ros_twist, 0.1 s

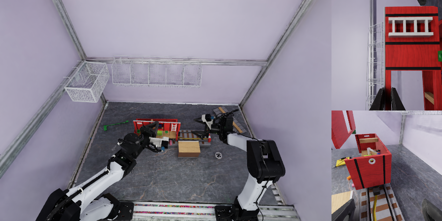R 422 -119 154, 25 96 -16, 97 -25 0, 89. L 349 102 272, 86 -51 -3, -3 1 -100, 10. Camera -51 50 859, 64 1 -77, 3 -100 1

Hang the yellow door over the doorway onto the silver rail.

right_twist: {linear: {x: 0.000, y: 0.000, z: 0.000}, angular: {x: 0.00, y: 0.00, z: 0.00}}
right_gripper: {position: 0.090}
left_twist: {linear: {x: 0.000, y: 0.000, z: -0.011}, angular: {x: 0.00, y: 0.00, z: 0.00}}
left_gripper: {position: 0.000}
